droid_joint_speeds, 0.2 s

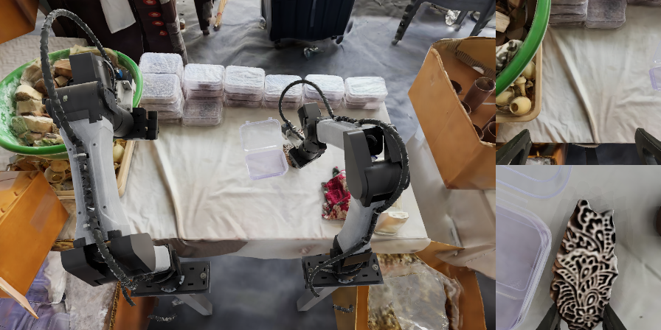R joints 9 104 61 -35 -6 -22, 349 -161 31, 19 13 -97, 53 -85 -1, 37. L joints 12 76 97 -83 6 12, 276 273 321, 48 -1 -88, -3 -100 0, 93. Camera -176 24 878, 52 -2 -85, -5 -100 -1

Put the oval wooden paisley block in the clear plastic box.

[-0.25, -0.08, -0.09, -0.01, -0.05, -0.24, 0.64, 0.00, 0.00, 0.00, 0.00, 0.00, 0.00, 0.00]
